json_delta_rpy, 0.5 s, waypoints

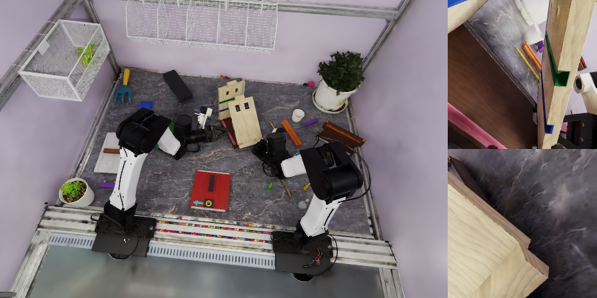R 372 -137 13, 68 37 -63, -19 -74 -65, 0. L 408 4 47, 39 -91 -16, -46 -34 82, 33. Camera -160 -30 888, 50 3 -87, 10 -100 2

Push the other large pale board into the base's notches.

{"right": {"position": {"x": 0.1, "y": 0.0, "z": 0.0}}, "left": {"position": {"x": 8.8, "y": -2.6, "z": 26.2}, "rotation": {"roll": -2.2, "pitch": -5.9, "yaw": 0.7}, "grip": 0.38}}
